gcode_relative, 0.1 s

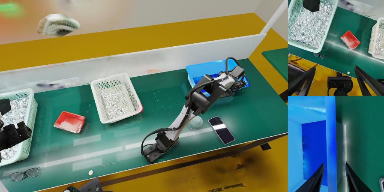R 64 -740 80, 6 -48 -88, -89 37 -26, 49. L 272 272 310, 44 -1 -90, 0 -100 1, 92. Camera -115 -46 851, 45 -28 -85, -53 -85 0

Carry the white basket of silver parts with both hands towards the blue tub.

T1 G91 G1 X1.9 Y13.9 Z11.6 A0.4 B0.3 C1.7 S50.1
T2 G91 G1 X-0.4 Y-2.7 Z-2.3
